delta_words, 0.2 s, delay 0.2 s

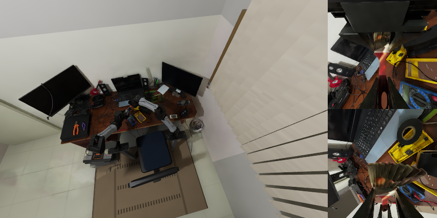R -351 1064 685, -44 83 35, 73 55 -40, 40. L -396 1079 619, 18 40 90, 73 56 -40, 19. Camera 1239, 0 86 51, 100 1 0

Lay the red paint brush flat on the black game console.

R right 0 tipaway 0 open 18 L right 0 tipaway 0 close 19
